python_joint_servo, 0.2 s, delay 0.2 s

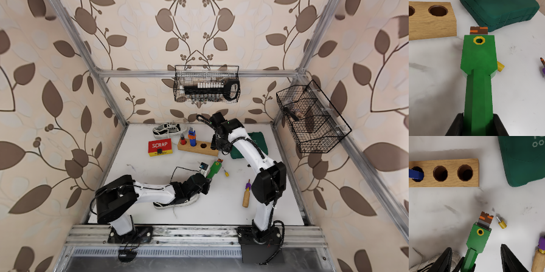R joints 27 107 106 -73 5 40, 369 -127 208, 28 6 -96, -21 -97 -12, 55. L joints -63 99 47 14 -19 -27, 251 -63 88, 62 -51 -59, -51 -84 19, 28. Camera -123 -57 912, 63 1 -77, 1 -100 -1
right.servo_j([0.479, 1.870, 1.859, -1.282, 0.088, 0.694])
right.gripper.move(0.055)
left.servo_j([-1.099, 1.733, 0.813, 0.240, -0.328, -0.476])
left.gripper.move(0.028)

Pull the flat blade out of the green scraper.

right.servo_j([0.491, 2.057, 1.965, -1.402, 0.074, 0.880])
left.servo_j([-1.171, 1.800, 0.838, 0.234, -0.593, -0.453])
left.gripper.move(0.000)
